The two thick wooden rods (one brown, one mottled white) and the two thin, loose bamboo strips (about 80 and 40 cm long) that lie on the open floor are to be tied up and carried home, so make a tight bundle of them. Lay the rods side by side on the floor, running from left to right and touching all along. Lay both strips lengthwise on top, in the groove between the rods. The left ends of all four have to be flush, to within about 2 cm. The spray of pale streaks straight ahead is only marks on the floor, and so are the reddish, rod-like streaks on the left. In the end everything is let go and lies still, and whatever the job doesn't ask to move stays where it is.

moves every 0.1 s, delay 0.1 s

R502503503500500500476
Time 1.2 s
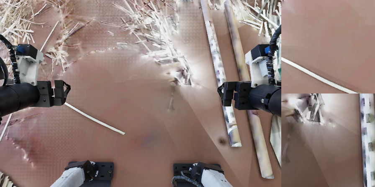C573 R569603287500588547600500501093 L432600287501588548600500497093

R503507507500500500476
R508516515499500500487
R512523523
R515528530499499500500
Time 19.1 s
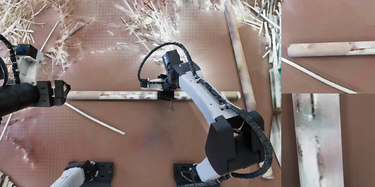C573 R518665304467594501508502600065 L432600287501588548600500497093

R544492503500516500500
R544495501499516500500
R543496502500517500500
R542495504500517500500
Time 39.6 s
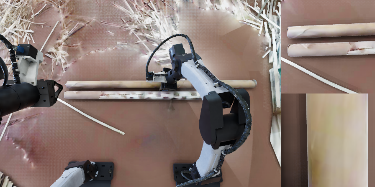C573 R520675316462592497501504600048 L432600287501588548600500497045

R503499505502500498500
R504496505 L500502500
R505493504 L500504500
R506485502 L501508500498500500500
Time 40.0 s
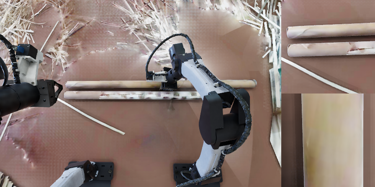C573 R521675317463593498501503600048 L432600287501588548600500497045

R509478500 L501512501497500500500
R512471500 L501517501496500500500
R514465500 L501522502495500500500
R516465497502502499500 L501525503494499501500
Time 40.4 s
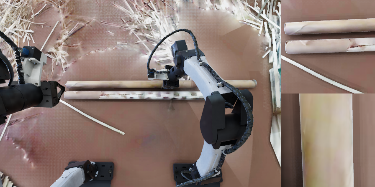C573 R523671318464593497503504600048 L432604287502589545600499497045

R518467493503505498500 L501525503494499501500
R523472489503511496500 L501526504494499501500
R527479486502517495500 L500528504493499501500
R530487483500522494500 L500529505492499501500
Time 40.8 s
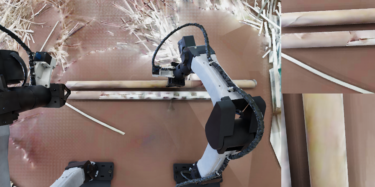C573 R529664316466594500509503600048 L433612287502592539600499497045

R531491485500525494500 L501529505493499500500
R531492488501527494500 L501529504493498500500
R531491489502527493500 L501529503493498501500
R532490491502527493500 L501528503493499501500
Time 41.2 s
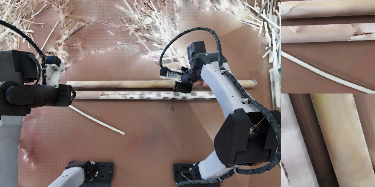C573 R538663310472596503533506594048 L433620288502595531600499497045

R531491491502527493500 L501528503492499501500
R532492490501527494500 L500529503492499501500
R532493488501527494500 L501529502492499501500
R532492488500527494500 L501530501492499500500
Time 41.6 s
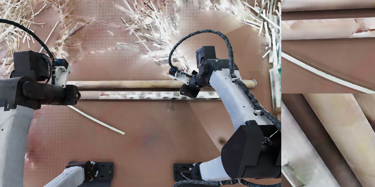C573 R548662306480598507556506582048 L434628289501597524600499498045

R532492487500527494500 L501530501492499500500
R531492487499527494500 L501530501492498501500
R531493485499527494500 L502530501492499501500
R531494484498527495500 L502530500492499501500
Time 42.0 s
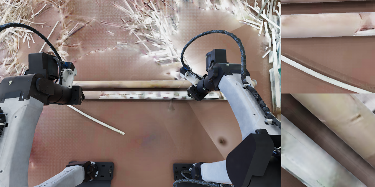C573 R558661303488599509577504564048 L434637289502599517600499498045

R531494482497527495500 L501529500492499501500
R531494481496527495500 L501530499491499501500
R531494481496527496500 L502530499491499501500
R529494480496526496500 L502529498491499501500
